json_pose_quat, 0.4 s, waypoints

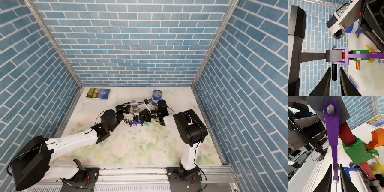R 313 -21 141, -13 99 -5, 82 8 -56, 18. L 352 31 224, 88 -46 -14, -17 -1 -99, 21. Camera -53 -58 801, 64 -1 -77, -1 -100 1
{"right": {"position": [0.313, -0.021, 0.141], "rotation": [0.629, -0.617, -0.379, -0.282], "gripper": 0.018}, "left": {"position": [0.352, 0.031, 0.224], "rotation": [0.313, -0.419, 0.630, -0.574], "gripper": 0.021}}

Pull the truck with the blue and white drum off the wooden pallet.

{"right": {"position": [0.324, -0.051, 0.145], "rotation": [0.628, -0.618, -0.377, -0.283], "gripper": 0.024}, "left": {"position": [0.308, 0.055, 0.233], "rotation": [0.311, -0.418, 0.629, -0.577], "gripper": 0.020}}
